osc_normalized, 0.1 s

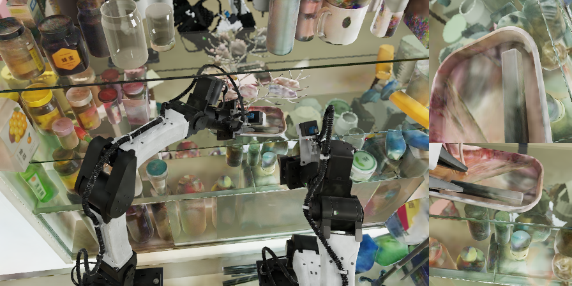R 183 -214 373, 88 13 -46, 15 -99 -1, 72. L 338 -132 312, 24 -80 -55, -84 12 -53, 21. Camera -311 6 1058, 62 -4 -78, -7 -100 -1

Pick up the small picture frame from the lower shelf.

[0.000, 0.000, 0.000, 0.000, 0.000, 0.000, -0.54, -0.002, -0.008, 0.037, -0.064, 0.006, 0.056, 0.51]
